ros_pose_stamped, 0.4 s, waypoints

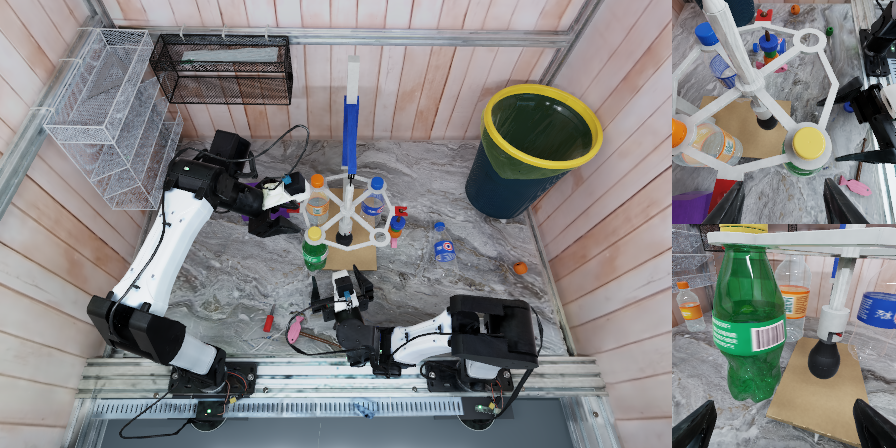R 195 15 151, 96 27 -7, 27 -96 1, 91. L 269 102 290, 7 -73 -68, -100 -7 -3, 51. Camera -130 20 947, 50 -1 -86, -1 -100 1
right_pose: {position: {x: 0.1946, y: 0.0149, z: 0.1513}, orientation: {x: -0.725, y: -0.105, z: -0.675, w: 0.090}}
right_gripper: {position: 0.0908}
left_pose: {position: {x: 0.2694, y: 0.1016, z: 0.2905}, orientation: {x: 0.668, y: -0.629, z: 0.300, w: 0.262}}
left_gripper: {position: 0.0513}

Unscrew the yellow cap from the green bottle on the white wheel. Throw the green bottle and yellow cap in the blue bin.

right_pose: {position: {x: 0.1915, y: 0.0355, z: 0.1486}, orientation: {x: -0.729, y: -0.104, z: -0.666, w: 0.119}}
left_pose: {position: {x: 0.2542, y: 0.0888, z: 0.2970}, orientation: {x: 0.636, y: -0.655, z: 0.280, w: 0.298}}
left_gripper: {position: 0.0505}
